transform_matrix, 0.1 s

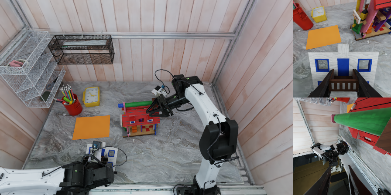R 284 -86 274, -21 88 -43, 7 -42 -90, 37. L 149 153 109, 76 -4 -65, -12 -99 -8, 50. Camera -124 -62 877, 64 -1 -77, -1 -100 0
right matrix: 0.976 0.067 -0.209 0.284 0.217 -0.421 0.881 -0.086 -0.029 -0.905 -0.425 0.274; gripper: 0.037
left matrix: 0.636 -0.117 0.763 0.149 -0.140 -0.990 -0.036 0.153 0.759 -0.084 -0.646 0.109; gripper: 0.050

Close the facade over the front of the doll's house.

right matrix: 0.939 0.256 -0.231 0.265 0.327 -0.448 0.832 -0.074 0.110 -0.857 -0.504 0.278; gripper: 0.036
left matrix: 0.522 -0.176 0.835 0.138 -0.142 -0.983 -0.118 0.143 0.841 -0.057 -0.538 0.131; gripper: 0.038
